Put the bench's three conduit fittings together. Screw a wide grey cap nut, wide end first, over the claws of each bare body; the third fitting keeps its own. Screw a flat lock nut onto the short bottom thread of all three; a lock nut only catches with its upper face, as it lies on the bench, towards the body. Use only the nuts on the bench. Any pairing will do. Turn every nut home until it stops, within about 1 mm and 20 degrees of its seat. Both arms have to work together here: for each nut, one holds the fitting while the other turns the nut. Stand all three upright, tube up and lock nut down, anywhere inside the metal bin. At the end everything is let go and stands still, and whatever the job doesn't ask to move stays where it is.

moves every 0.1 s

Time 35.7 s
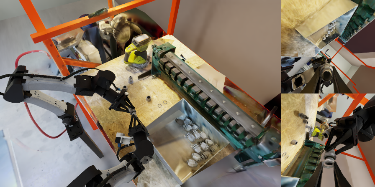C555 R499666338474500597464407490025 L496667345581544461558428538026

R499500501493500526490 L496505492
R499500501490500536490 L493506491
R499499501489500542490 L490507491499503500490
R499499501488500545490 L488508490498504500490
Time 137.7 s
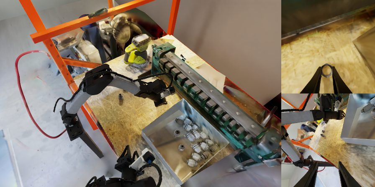C555 R495671301502539592568567470046 L547715387563576514522500403026

L498501501500500501475
R500500500499492481492 L496491499498499500490
R500500500499484462492 L493481497496498500490
R500500500498477446495 L487473491490496498490
R500500500498474438500 L481465487485493496490
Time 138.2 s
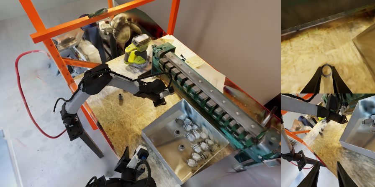C555 R495672301503539592590539481039 L544715386562578513525496403025

R500500500498473434500 L478459482480492494490
R500499500498472432500 L481454481477491491490
R500499500498472431500 L484451480475490489490
R500499500498471430500 L485452481475490489490
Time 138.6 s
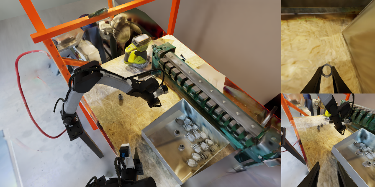C555 R495672301503539592597476507039 L535709378562578501533475409025

R500499500498471430500 L485452482474490489490
R500499500498471430500 L485453483474490489490
R500498505500478446500 L485452483474490489490
R501498511501484462500 L486451483474490490490
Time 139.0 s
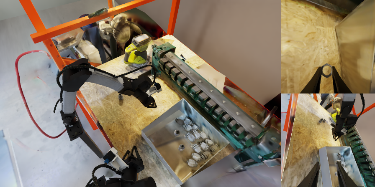C555 R496672301503537593560425528039 L526703372565575489541452422025

R501497518503487472500 L487450483474491490490
R501499523504488476500 L486450482473491491490
R505499525505490477500 L484452482473492492490
R508497526506492477500 L483453481473492493490
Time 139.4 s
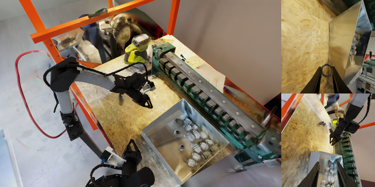C555 R495671308497532595535412531039 L520694366569569477547434442025

R509496527507493478500 L482454481473493494490
R510495528508493478500 L481455480473493495490
R510494528510493479500 L480455480472494497490
R509493528511493478500 L479456480472494498490
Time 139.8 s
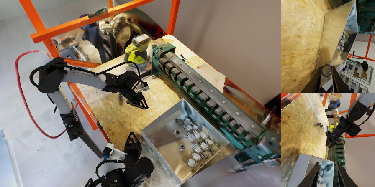C555 R496671316492526596514405526039 L513686359571561465550421465025

R508492528512493477500 L477457480472495499490
R507490528513492476500 L475460479472496501490
R507488529514492476500 L474460478472497502490
R506488527515493477500 L475462479473497502490
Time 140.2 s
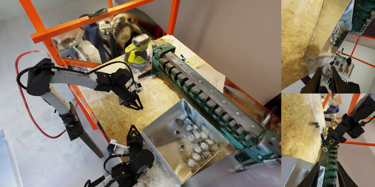C555 R498671325486518597495402518039 L505678353572553454554417489025

R503489520512495482500 L482469484480498501490
R501486517513495483500 L484472486482499501490
R500487516512495485500 L486474487484499501490
R499492516511494487500 L485474487485500501490
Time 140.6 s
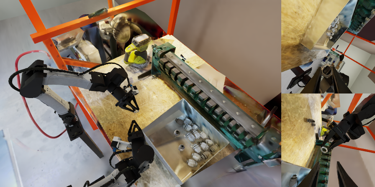C555 R499670330482511598481402507039 L501674349571547448558419505025

R498492514509495489500 L487475489487500500490
R498490512509495489500 L491477489490500499490
R498489512509496490500 L494481489493500499490
R499490512508496491500 L496482489495501498490
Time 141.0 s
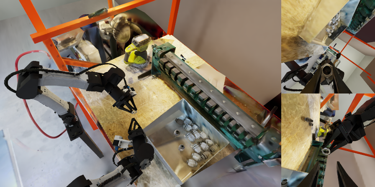C555 R499670334479506597474404501039 L498672346570545445561422514025

R499489512508496491500 L497481489496501497490
R499487512508496491500 L497481489496501496490
R499488512508496491500 L497481489496501496490
R499490510507497493500 L498481492498501495490
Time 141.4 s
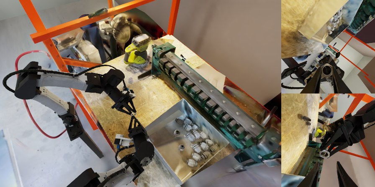C555 R499668336475503597468406494039 L497672343569544443563424517025

R499492507505498495500 L500481495499501494490
R499492505504499497500 L500482497500501493490
R499493505503500497500 L500482498500501493490
R500494505 L500482498501501493490
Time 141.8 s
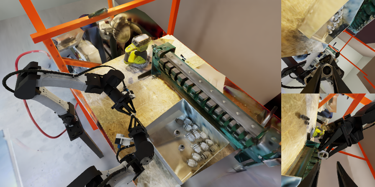C555 R499668337474501597465407492039 L497672343569544442563425518025

R500495505 L501482498501501493490
R501497504 L501484498501501494490
R502499502 L501489499500501496490
R502500501 L501494499
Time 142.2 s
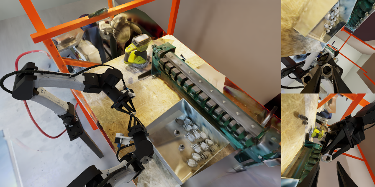C555 R498666337473500596464407490039 L497668342571541442559421517025

L501496500
L501497500
L501497501
L501497501
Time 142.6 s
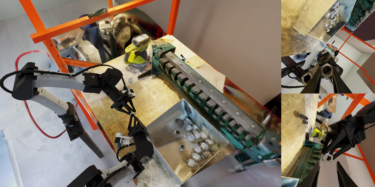C555 R498666338474500596464407490039 L497668342571540442559421517025

L501497501
L501497501
L501498501
hold
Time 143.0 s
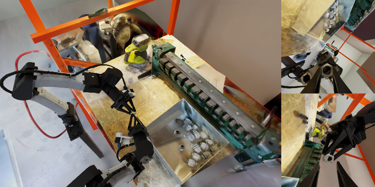C555 R498666338474500597464407490039 L497667342571540442559421517025

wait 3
L501501497
L502501494
L502501495
L503501494
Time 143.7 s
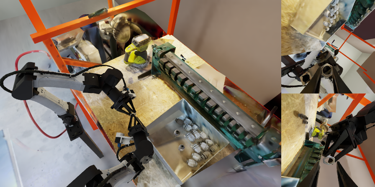C555 R498666338474500597464407490039 L497667340570540441559421517025

L504501495
L504502496
L504502499
L503503501
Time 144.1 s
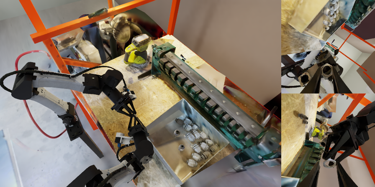C555 R498666338474500597464407490039 L498666339570540440559421517025

L502503501
L502503501
L502503501
L501503501
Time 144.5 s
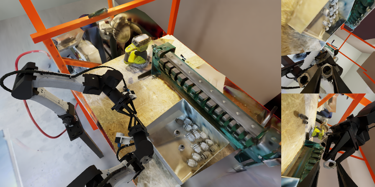C555 R498667338474500597464407490039 L498666339571540441559421517025

L501503501
L500504501
L499504501
L499504500
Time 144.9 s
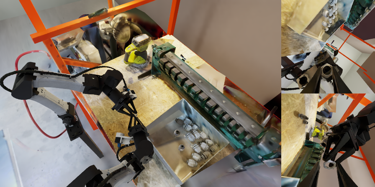C555 R498667338474500597464407490039 L499666339571540442558420517025

L499504500
L499504500
L499504500
L499503500
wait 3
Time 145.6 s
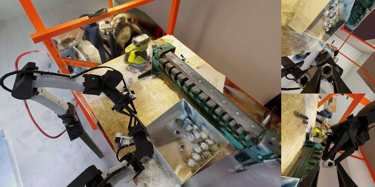C555 R498667338474500597464407490039 L499667339571540442558421517025

R500500500500500500462
R500500500500500500462
R500500500500500500476
R500500500500500500476
R500500500500500500476
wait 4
L500501499500500500517
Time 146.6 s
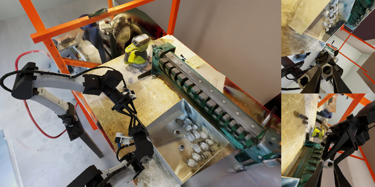C555 R498667338474500596464407490026 L499667339571540442559421517026

L500501499500500500517
L500500500500500500516
hold
hold
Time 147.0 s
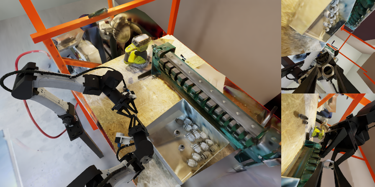C555 R498667338474500596464407490026 L498667339571540442559421517041

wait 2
L498499508
L496499516
L492503523506499499516
L489507528511498499516
L487510527518497499509
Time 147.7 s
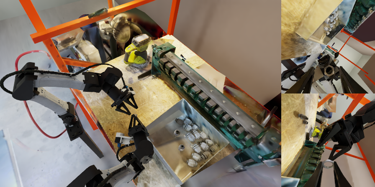C555 R498667338474500596464407490026 L497669346572543446559420515057

L486512527523496498500
L485513528527495498500
L485517531529494499500
L484521533530493501500
